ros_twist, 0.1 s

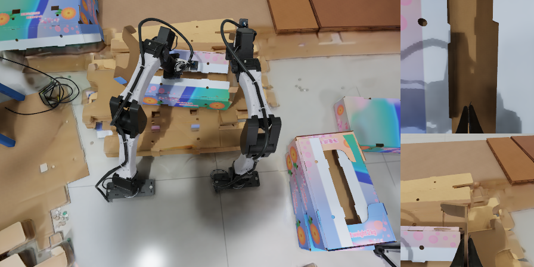R 503 -257 288, 85 -12 -52, -13 -99 2, 3. L 460 -17 185, 22 -40 -89, -95 14 -30, 0. Camera -151 -29 1017, 36 -6 -93, -8 -100 3

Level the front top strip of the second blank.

right_twist: {linear: {x: 0.000, y: 0.000, z: 0.000}, angular: {x: 0.00, y: 0.00, z: 0.00}}
right_gripper: {position: 0.000}
left_twist: {linear: {x: -0.026, y: 0.004, z: 0.006}, angular: {x: -0.01, y: -0.04, z: 0.00}}
left_gripper: {position: 0.000}
